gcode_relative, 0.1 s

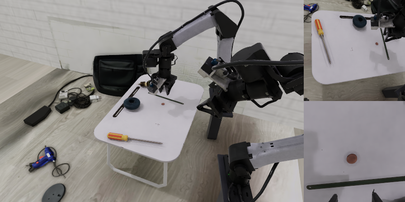R 290 -175 67, -1 -1 -100, 88 -47 -1, 34. L 140 146 290, 64 -49 -59, -42 -87 27, 90. Camera 235 687 679, 11 -78 -61, -99 -14 0

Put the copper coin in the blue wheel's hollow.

T1 G91 G1 X-0.3 Y0.3 Z-4.1 A0.0 B0.0 C0.0 S33.4
T2 G91 G1 X0.0 Y0.0 Z0.0 A0.0 B0.0 C0.0 S90.1
